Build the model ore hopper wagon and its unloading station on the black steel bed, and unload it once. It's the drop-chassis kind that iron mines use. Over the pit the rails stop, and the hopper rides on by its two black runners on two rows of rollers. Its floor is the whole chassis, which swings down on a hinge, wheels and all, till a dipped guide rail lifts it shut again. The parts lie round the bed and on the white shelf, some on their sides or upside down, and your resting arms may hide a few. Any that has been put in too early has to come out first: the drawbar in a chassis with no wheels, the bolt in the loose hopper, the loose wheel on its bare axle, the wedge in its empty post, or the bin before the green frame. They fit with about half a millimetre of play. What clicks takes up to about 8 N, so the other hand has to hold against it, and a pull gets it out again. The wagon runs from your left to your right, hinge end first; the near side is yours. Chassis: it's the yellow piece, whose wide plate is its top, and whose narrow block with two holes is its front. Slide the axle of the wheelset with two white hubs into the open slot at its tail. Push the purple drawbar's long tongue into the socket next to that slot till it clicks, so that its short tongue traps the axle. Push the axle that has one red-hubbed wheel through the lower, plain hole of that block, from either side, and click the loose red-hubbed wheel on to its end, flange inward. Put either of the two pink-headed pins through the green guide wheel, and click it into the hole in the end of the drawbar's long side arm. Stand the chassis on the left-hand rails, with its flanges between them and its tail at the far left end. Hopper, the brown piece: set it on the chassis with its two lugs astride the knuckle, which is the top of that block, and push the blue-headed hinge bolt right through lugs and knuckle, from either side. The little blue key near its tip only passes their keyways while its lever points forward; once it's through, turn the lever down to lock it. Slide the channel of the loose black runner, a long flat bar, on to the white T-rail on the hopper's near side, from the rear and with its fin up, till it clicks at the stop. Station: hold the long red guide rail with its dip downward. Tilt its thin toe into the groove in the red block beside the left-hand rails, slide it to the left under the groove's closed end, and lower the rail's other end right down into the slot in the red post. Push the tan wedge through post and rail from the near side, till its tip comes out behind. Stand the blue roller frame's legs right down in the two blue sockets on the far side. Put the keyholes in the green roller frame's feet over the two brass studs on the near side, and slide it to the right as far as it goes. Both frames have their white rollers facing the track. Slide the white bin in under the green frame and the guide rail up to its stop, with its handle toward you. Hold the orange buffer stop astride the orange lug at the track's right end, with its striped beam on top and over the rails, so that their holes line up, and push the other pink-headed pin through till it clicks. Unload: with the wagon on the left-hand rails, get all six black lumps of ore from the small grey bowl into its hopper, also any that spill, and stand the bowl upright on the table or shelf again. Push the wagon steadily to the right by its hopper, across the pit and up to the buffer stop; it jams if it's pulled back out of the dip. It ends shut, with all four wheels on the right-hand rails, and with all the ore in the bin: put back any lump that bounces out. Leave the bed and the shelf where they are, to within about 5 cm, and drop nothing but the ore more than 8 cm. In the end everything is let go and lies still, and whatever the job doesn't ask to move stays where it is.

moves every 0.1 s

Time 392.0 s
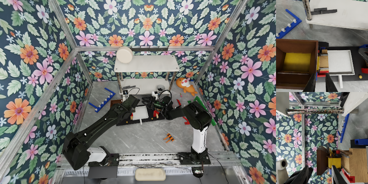C551 R515682378406499534499600499039 L489673360495572569599496512019

L490496497501498503500
L490496497501498503500
L492496497501499503500
L494496498
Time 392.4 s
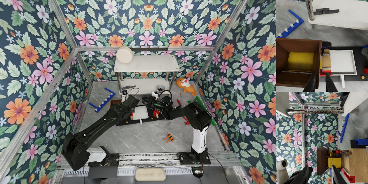C551 R515682378406499534499600499039 L488673359492572569599498514019

L497498499
hold
hold
hold
